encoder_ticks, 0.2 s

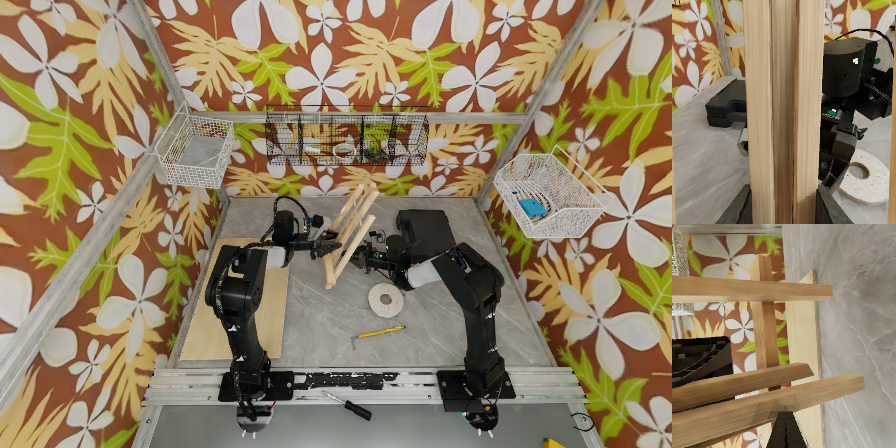R joints 31 120 53 55 -39 83, 378 50 100, 32 93 -18, -7 -17 -98, 0. L joints -10 108 56 29 71 22, 387 78 167, 14 -98 -13, -99 -14 2, 38. Camera -135 91 880, 64 -1 -77, -1 -100 1
2403,3409,2656,2674,1599,2995,0,1939,3272,2682,2374,2858,2297,38

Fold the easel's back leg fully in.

2459,3418,2706,2636,1688,3012,0,1937,3269,2682,2372,2858,2296,0
